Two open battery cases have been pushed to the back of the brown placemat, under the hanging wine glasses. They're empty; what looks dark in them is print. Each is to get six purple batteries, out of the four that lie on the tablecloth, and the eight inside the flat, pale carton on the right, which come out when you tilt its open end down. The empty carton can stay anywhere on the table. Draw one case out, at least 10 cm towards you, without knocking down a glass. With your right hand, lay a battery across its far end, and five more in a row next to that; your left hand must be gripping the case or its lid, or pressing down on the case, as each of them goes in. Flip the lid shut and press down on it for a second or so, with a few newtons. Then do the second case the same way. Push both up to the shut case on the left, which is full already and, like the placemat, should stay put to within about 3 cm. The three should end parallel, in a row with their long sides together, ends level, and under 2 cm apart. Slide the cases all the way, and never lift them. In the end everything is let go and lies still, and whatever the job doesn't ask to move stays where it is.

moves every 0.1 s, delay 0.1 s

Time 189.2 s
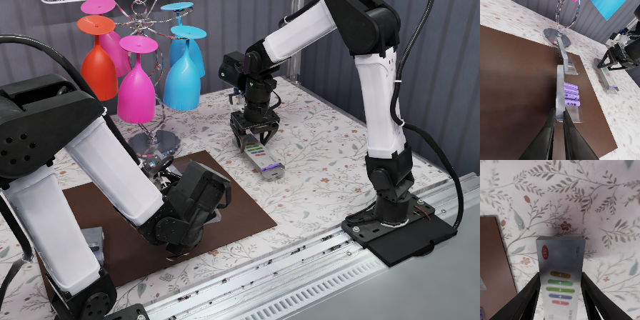C532 R506650504492598519590499544055 L471642437487543589586459532010

R499488505504501503500
R499492504503501503500
R500497502
R500500501
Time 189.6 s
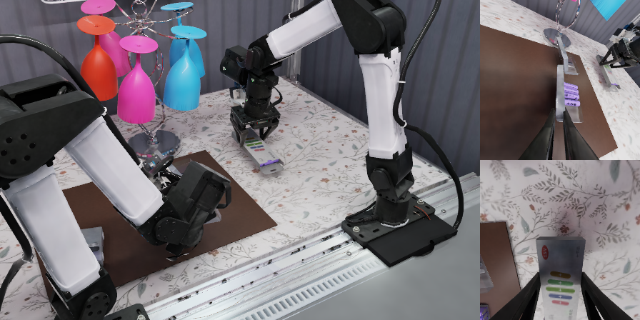C532 R505647505490597522590500543055 L471642437487543589586459532010

hold
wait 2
R500498500504500502500
R500496499508500504500
R498492501514500507500
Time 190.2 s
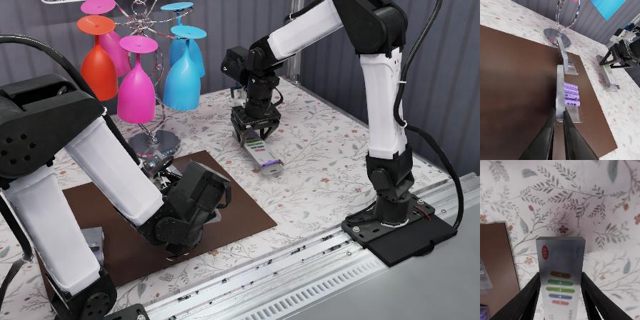C532 R506647505489596525591500542055 L471642437487543589586459532010

R493487507518501509500
R490487507517500509500
R490489504515499508500
R492492503512499506500
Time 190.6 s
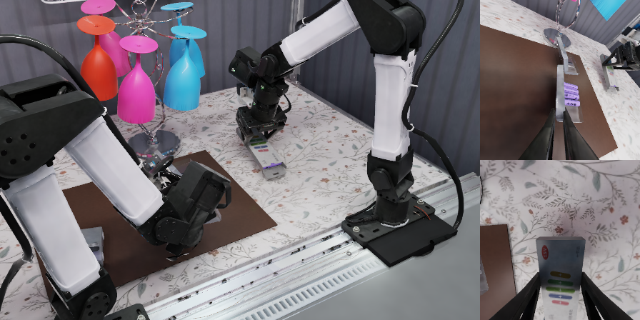C532 R507645505483591538591499542055 L471642437487543589586459532010

R493493502510500505500
R492492504508500505500
R492492504508499505500
R492492505507499504500
